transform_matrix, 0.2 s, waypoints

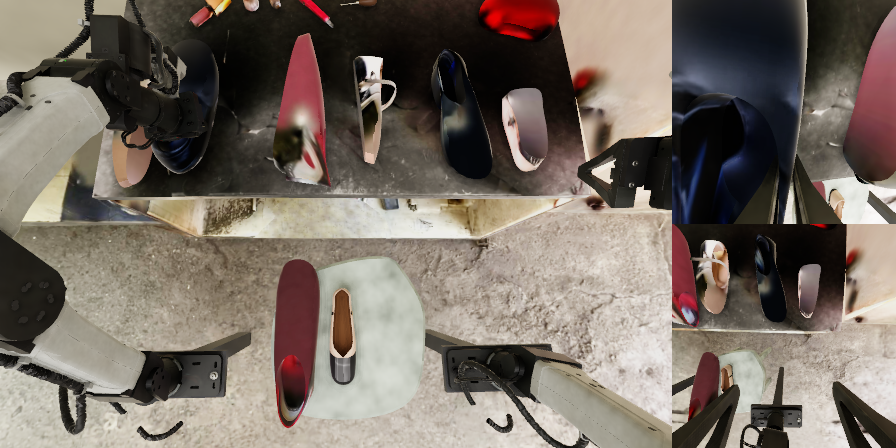R 275 -348 304, 43 3 -90, 3 -100 -2, 94. L 467 260 92, 33 -17 -93, 5 -98 20, 12. Camera 135 2 638, 23 -1 -97, -2 -100 1
right matrix: 0.904 0.032 0.425 0.275 0.022 -0.999 0.029 -0.348 0.426 -0.017 -0.904 0.304; gripper: 0.094
left matrix: 0.942 0.046 0.332 0.467 0.109 -0.979 -0.172 0.260 0.318 0.198 -0.927 0.092; gripper: 0.012

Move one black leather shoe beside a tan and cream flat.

left matrix: 0.948 0.005 0.319 0.466 0.042 -0.993 -0.112 0.274 0.316 0.119 -0.941 0.087; gripper: 0.000
